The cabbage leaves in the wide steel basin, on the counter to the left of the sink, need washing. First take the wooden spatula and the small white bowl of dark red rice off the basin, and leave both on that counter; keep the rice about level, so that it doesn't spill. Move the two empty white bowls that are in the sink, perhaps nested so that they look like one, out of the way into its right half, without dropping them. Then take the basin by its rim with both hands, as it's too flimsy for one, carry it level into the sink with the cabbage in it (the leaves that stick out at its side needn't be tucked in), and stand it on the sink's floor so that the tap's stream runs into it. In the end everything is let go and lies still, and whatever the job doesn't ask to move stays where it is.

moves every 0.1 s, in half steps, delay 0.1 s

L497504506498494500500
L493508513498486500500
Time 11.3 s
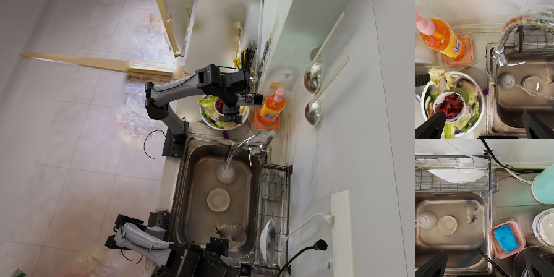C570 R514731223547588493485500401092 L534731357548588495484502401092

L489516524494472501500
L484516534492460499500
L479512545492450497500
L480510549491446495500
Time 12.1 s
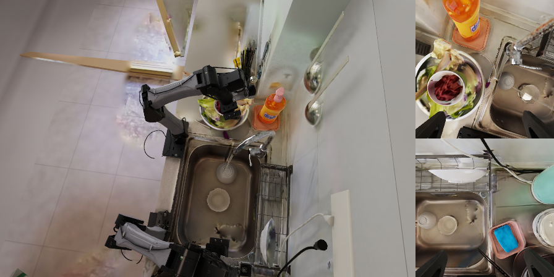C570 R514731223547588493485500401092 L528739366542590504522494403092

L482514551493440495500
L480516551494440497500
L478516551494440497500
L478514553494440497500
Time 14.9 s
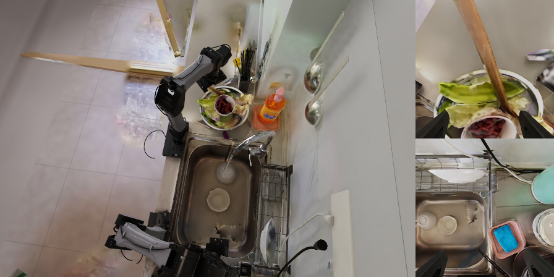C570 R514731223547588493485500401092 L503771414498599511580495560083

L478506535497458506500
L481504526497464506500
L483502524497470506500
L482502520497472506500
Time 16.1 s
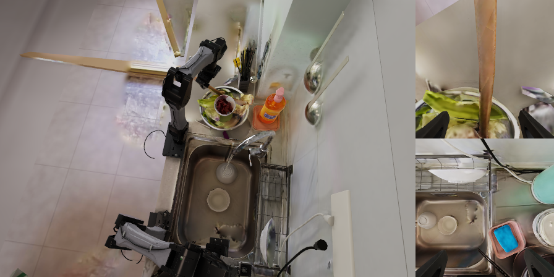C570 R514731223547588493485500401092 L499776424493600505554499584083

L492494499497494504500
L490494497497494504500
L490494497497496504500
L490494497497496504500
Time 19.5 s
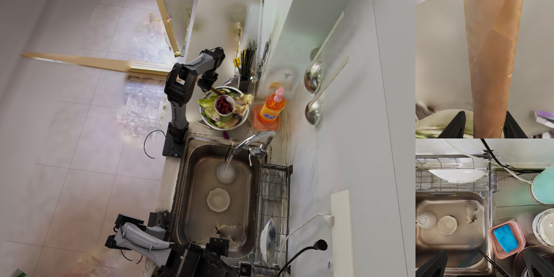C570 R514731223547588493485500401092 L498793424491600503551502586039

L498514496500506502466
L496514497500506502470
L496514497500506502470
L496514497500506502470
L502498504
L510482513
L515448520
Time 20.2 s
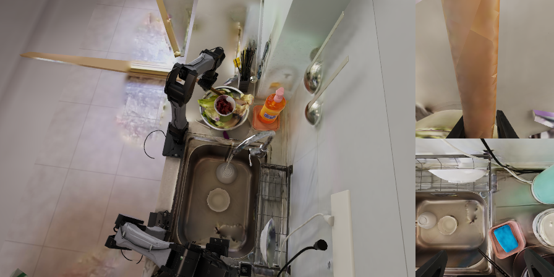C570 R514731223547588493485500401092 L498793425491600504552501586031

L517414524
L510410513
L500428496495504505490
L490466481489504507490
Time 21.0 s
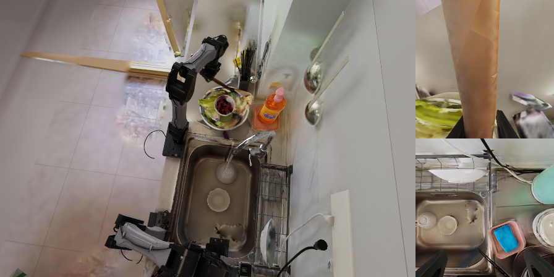C570 R514731223547588493485500401092 L501779430492600505552500585031

L498492496
L500492496
L500492496
L500492496
L500492496
L500492496
L500494496
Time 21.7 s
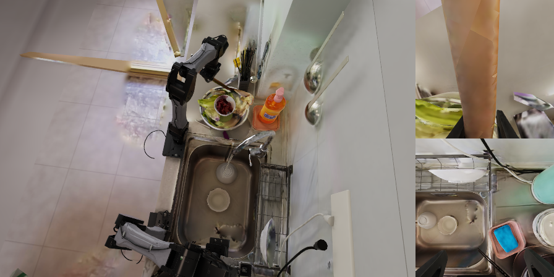C570 R514731223547588493485500401092 L501779429492600504553501585031

L498496496
hold
hold
hold
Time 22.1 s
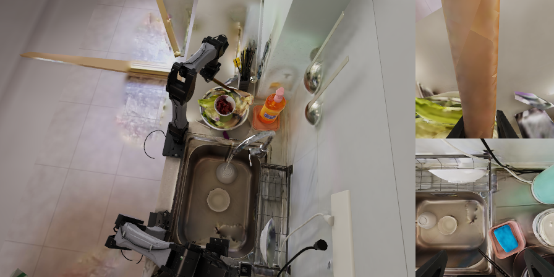C570 R514731223547588493485500401092 L501779429491600504553501585031

hold
L495496505500508500490
L489492511500514500490
L478482521500528500490
L467476528500538500490
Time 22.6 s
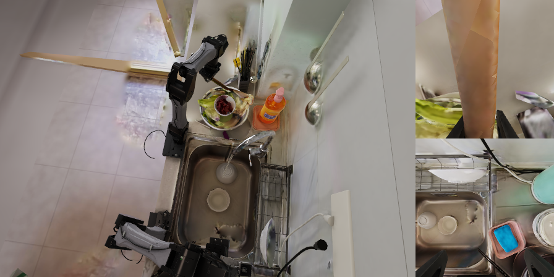C570 R514731223547588493485500401092 L500778430491600504557502582031

L460476533500546500490
L459476531500554500490
L461482531498558500490
L463486531498560500490
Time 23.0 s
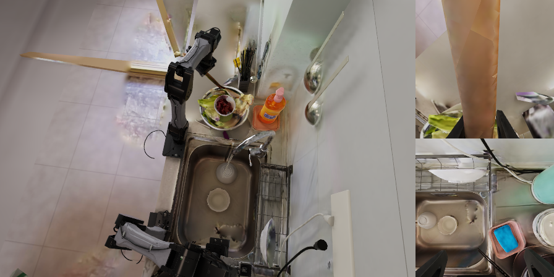C570 R514731223547588493485500401092 L494774435492599506572501569031

L466496532498562500490
L469504530498562498490
L472514532498562496490
L474520535499562494490
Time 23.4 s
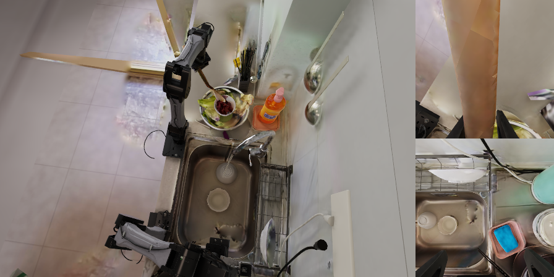C570 R514731223547588493485500401092 L486773440492599507588504547031

L479526541503562492490
L483530544505562489490
L485538546505562489490
L485546544503562490490
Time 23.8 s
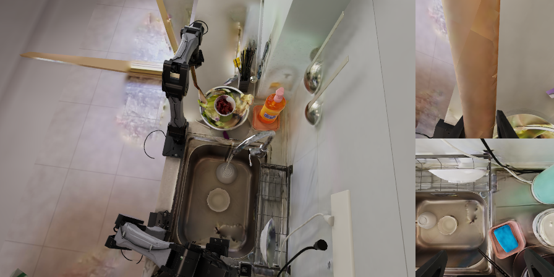C570 R514731223547588493485500401092 L480775444493600507598506521031

L493568543503558490490
L501586542503552490490
L509588539503544490490
L515592541507536487490
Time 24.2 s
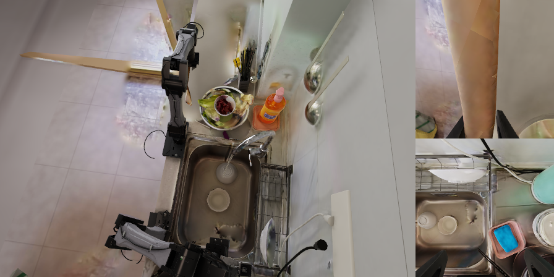C570 R514731223547588493485500401092 L476786449495600505600506492031

L519592542509530487490
L521594542509524487490
L521594540509520487490
L520592534509514489490
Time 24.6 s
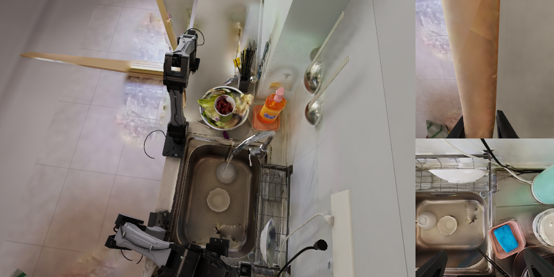C570 R514731223547588493485500401092 L476798452496600504598505480031

L517580524509510489490
L517568520511506489490
L516544518509502489490
L516526516509500489490
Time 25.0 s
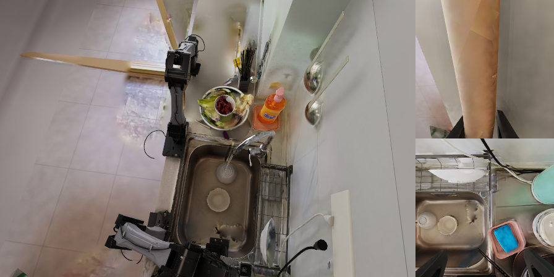C570 R514731223547588493485500401092 L477809453497600505597505475031

L516518514507500489536
L514518512507500489536
L515518510507500487529
L519520504505500487500
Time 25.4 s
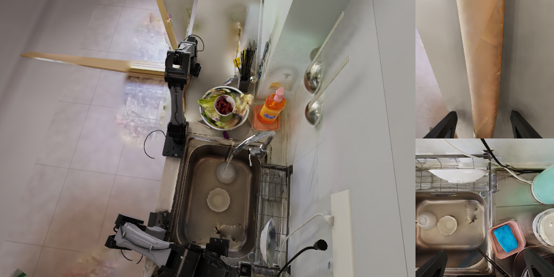C570 R514731223547588493485500401092 L476809455496600506597505476065

L519520504505502487500
L521520504503502488500
L521520504503500488500
L521498504503500488500
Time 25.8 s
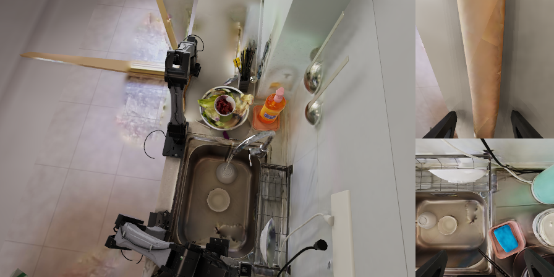C570 R514731223547588493485500401092 L476809455496600506597505476065

L521478504503500488500
L526436495504502485500
L531394486506506483500
L547376454507514477500
L563370424509520471500
L571404407506524469500
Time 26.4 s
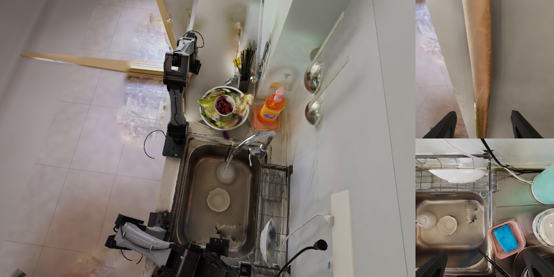C570 R514731223547588493485500401092 L477797452500600508596502473065

L570446393498526470500
L564476396492524471500
L552488425495518474500
L552480431499518474494
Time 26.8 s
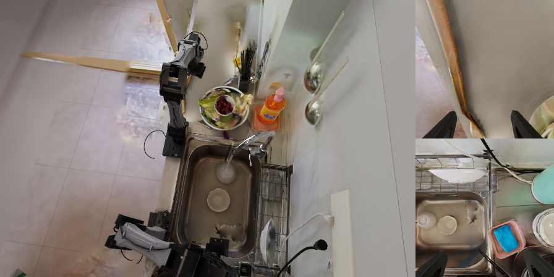C570 R514731223547588493485500401092 L486787437511599508592493462065

L556472429503520473494
L562468416503522471500
L554472431503518473500
L552474431501518474500
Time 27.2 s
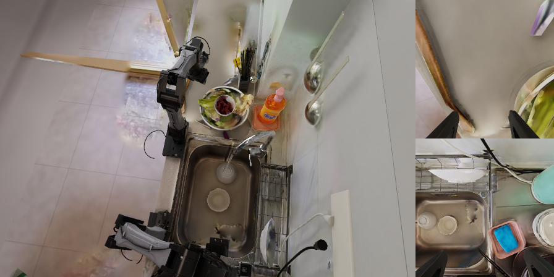C570 R514731223547588493485500401092 L491783427518598508587487453060

L553476425499518472500
L560474410499522472500
L552476427499518474500
L548478434499516474500
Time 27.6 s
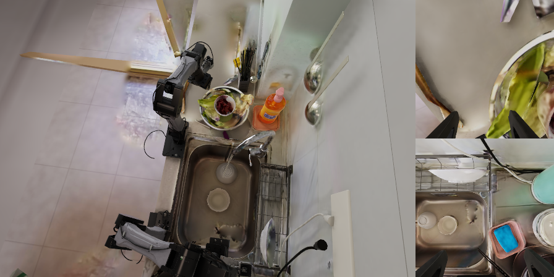C570 R514731223547588493485500401092 L496780418525597507583483446060

L543484438497514476500
L543486436497514476500
L541484441497512476500
L536484451497510478500
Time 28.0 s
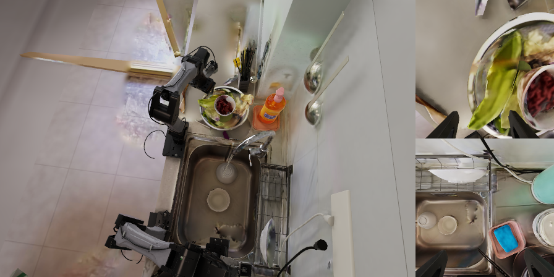C570 R514731223547588493485500401092 L500777411530595505577479440060

L531490460496506480500
L528492464494504483500
L526494467494504483500
L526492467496504482500
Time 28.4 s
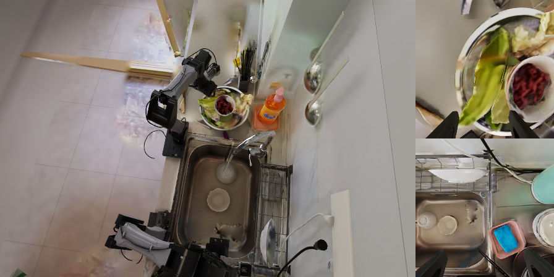C570 R514731223547588493485500401092 L503775406533594504573477436060

L526492467496504482500
L526492467496502482500
L526494469496502482500
L523496473494500485500
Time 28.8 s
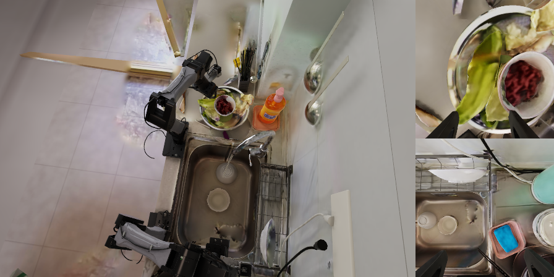C570 R514731223547588493485500401092 L504774404535594504572476435060

L520496480494500485500
L518498484494500485500
L518498484496500484500
L518498486496500484500
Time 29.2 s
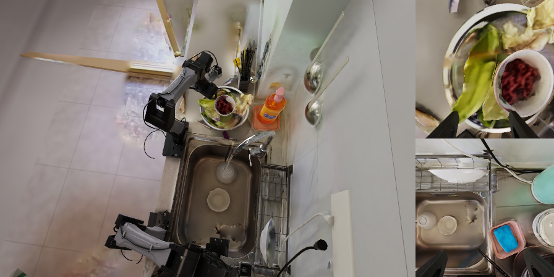C570 R514731223547588493485500401092 L504774403536593503571475434060

L516498486496500486500
L518496486496500486500
L518496486496500486500
L516496486496500486500
L518496486496500486500
L518496486496500486500
L519496488496500486500
L519496488496500486500
L519496488496500486500
L519496488496500486500
L518496486496500486500
L515496488498500486500
L511496493499500490500
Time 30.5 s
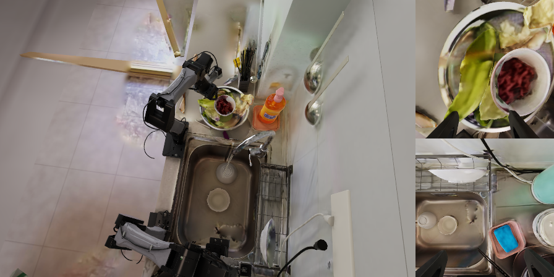C570 R514731223547588493485500401092 L505774401537593501571472435060

L510496497499498492500
L510498499499498492500
L510498499499500494500
L508498499501500494500
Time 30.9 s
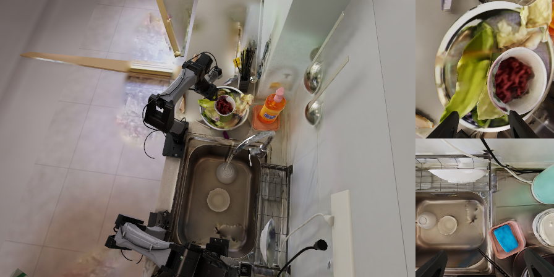C570 R514731223547588493485500401092 L505774401539592501571471435060

L508498499501500494500
L508498499501500494500
L508498499501500494500
L518516500501500494493
L526534501501500494493
L539554505501500494491
L548562514505498493494
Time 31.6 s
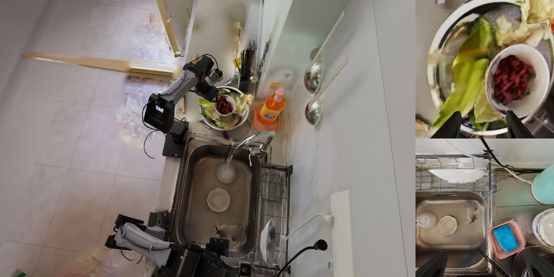C570 R514731223547588493485500401092 L507779398538592499570470435051

L549558522505496493495
L545552525507496493500
L534528530509494493460
L523514527509496495460
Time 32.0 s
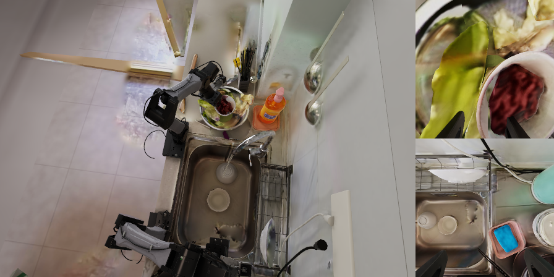C570 R514731223547588493485500401092 L512787398539592497569468435036

L515504524507496495474
L510506519506498497493
L508504519506498497493
L508504519506498497493
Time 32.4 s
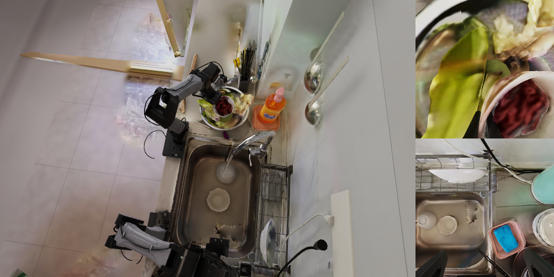C570 R514731223547588493485500401092 L513787399540592498570468436007

L508488519506498497493
L508472519506498497493
L508446519506498497493
L510418519508498497493
L510416519508498497493
L506428513508498497493
L501454506
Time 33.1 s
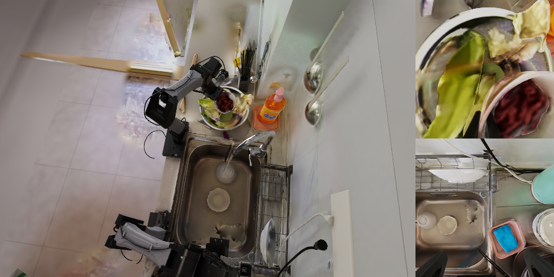C570 R514731223547588493485500401092 L514779401541591499570469435007

L498470504
L501474508
L506474513507498495493
L508472515509498495493
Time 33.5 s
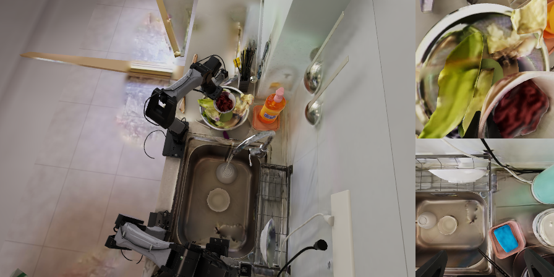C570 R514731223547588493485500401092 L513778399539592497570469436007

L510472517509498493493
L510472517509498493493
L510472517509498493493
L510472517509498493493
L510472517509498493493
L510472517509498493493
L510474517509498495493
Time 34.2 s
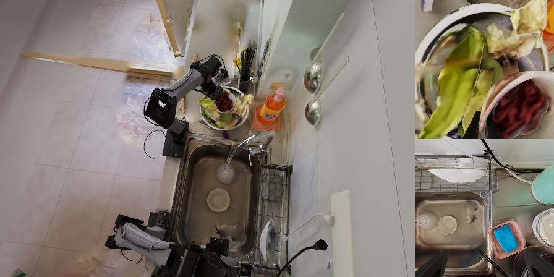C570 R514731223547588493485500401092 L513777400539592498570469436007

L505484511505498495493
L503494508
L500498504
hold
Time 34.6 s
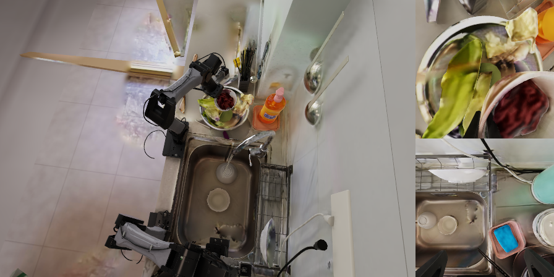C570 R514731223547588493485500401092 L514774401541591500570469436007

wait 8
L492500521
L484500538
L473500562
L468508570498502502493
L468514566494506501493
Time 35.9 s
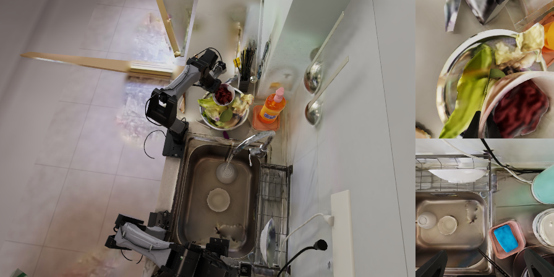C570 R514731223547588493485500401092 L510772411541591506574471439007

L467514562494510499493
L467512560494510499493
L469512562494510497494
L480514539492512497494
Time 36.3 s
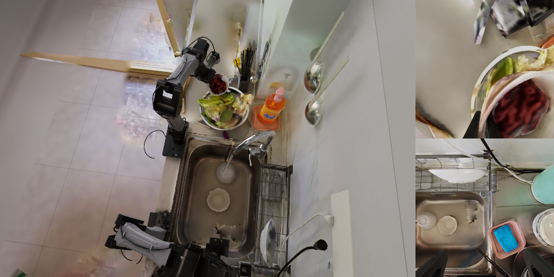C570 R514731223547588493485500401092 L504773423540591508575472440007

L482516538490512497494
L483520542490510497493
L477520559489508495493
L483522540489506495494
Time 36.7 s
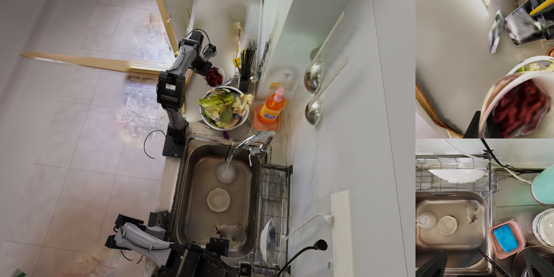C570 R514731223547588493485500401092 L500773433539592508575473439007

L491528541489508495493
L497532543489508495493
L497538563489506495493
L495536545489504495493
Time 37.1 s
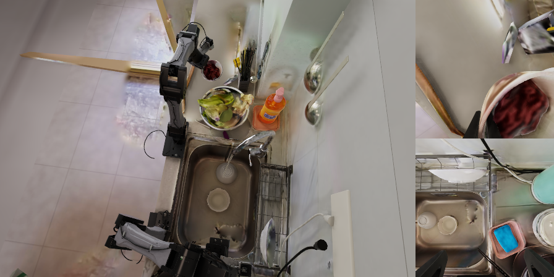C570 R514731223547588493485500401092 L498774444539592509575474439007

L501540544489504495494
L507544545489506495494
L514552563489506493493
L509550541487504493493
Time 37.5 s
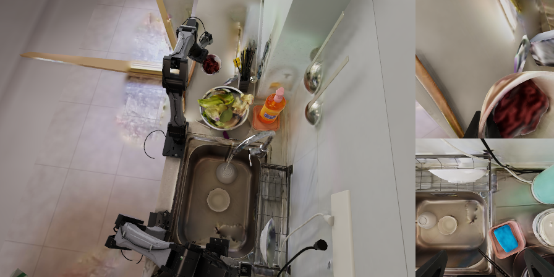C570 R514731223547588493485500401092 L498778457539592509575474440007

L511554539487504495494
L513552543489502495494
L520556562491502495493
L515554541489502495494
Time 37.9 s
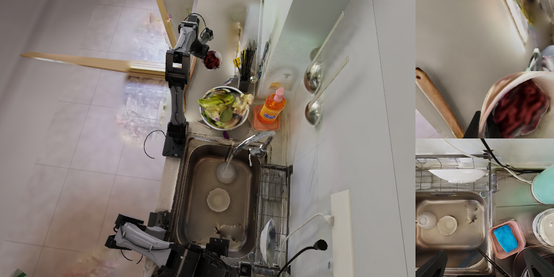C570 R514731223547588493485500401092 L499782466539591509576474440007

R499514510498498500500 L514566533485502496494
R498528520498496502500 L514574531485502496493
R498528520 L513570529487502495494
R499532528494496497500 L509574511485502496494
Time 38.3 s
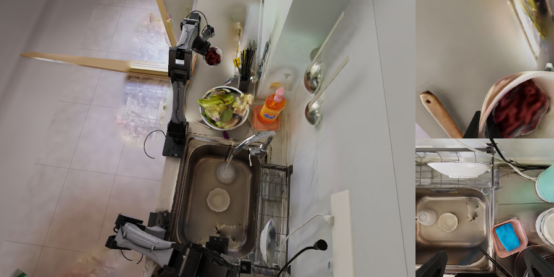C570 R513736225544590495488500401092 L500788475539591510575474440007

R500540534489498495500 L508574499485500496494
R499550540489496495500 L508570501489500495494
R503552538489498495494 L508568501491500495494
R508552533489500493494 L508570497491502495494
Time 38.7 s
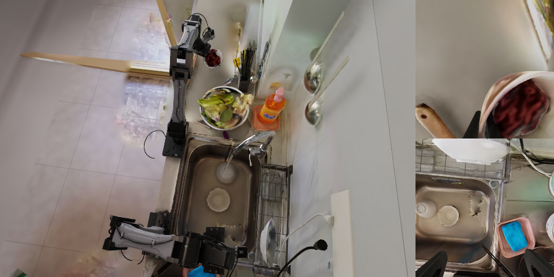C570 R511745232541591496495498400091 L501794477539592508576473441007

R508556537487500493500 L507574491489502495494
R511532521491504491500 L504570483487502495494
R511532521491506491500 L504566479485502496494
R511538525491504489500 L504558479485502496494
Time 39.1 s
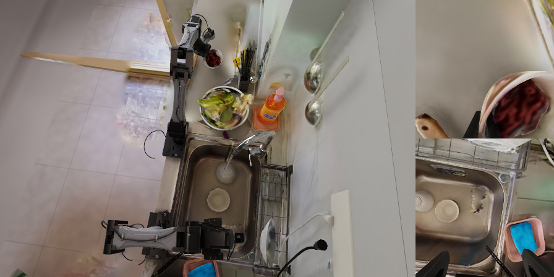C570 R510755240538592494500494400087 L501797479539591509576474440007

R505556538489500493500 L504552479487502495494
R507538525491502493500 L504552479485502496494
R513534523493504491495 L503552477485502496529
R513538527493504491495 L503550477485502496529
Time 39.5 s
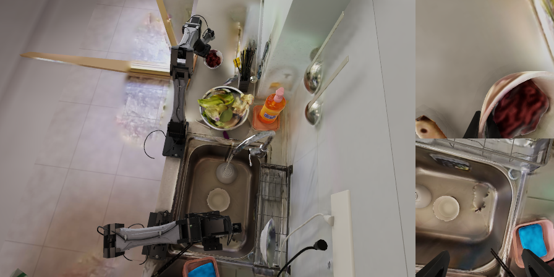C570 R509764246537593492504490401086 L501798479540591510575474440011

R507558539491500495500 L503550477485502496520
R507540525493504495500 L501552478486500498500
R511540525493504493500 L498540480486500498500
R513548529491504493500 L494528483486500500500
